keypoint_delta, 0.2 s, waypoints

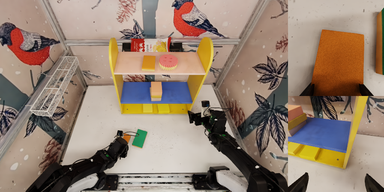R 314 712 471, -20 38 90, 98 0 21, 93. L -151 884 321, 8 78 61, 99 1 -15, 59. Camera 898, -1 77 64, 100 1 0

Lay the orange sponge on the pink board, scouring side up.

R499501500497499501507498500 L497501497464501504541502493
